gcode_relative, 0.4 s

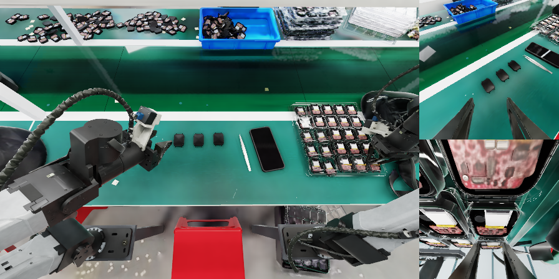R 224 -540 37, -31 3 -95, -1 -100 -3, 36. L 262 131 128, 66 -46 -59, -57 -82 -1, 54. Camera 57 -2 562, 42 -1 -91, 0 -100 1

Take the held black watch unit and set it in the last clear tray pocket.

T1 G91 G1 X0.1 Y-0.2 Z1.9 A0.0 B0.0 C0.0 S51.1
T2 G91 G1 X0.0 Y0.0 Z0.0 A0.0 B0.0 C0.0 S54.9
